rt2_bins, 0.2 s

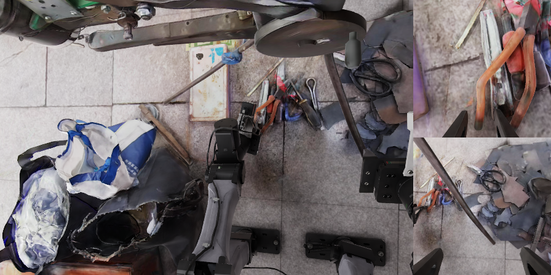R 276 -173 309, 49 2 -87, 1 -100 -2, 92. L 344 122 30, 52 -15 -84, -28 -96 -1, 33. Camera 300 -1 855, 1 30 -96, 0 -96 -30

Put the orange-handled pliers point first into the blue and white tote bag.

0 128 128 128 128 128 128 0 129 128 124 128 130 129 167
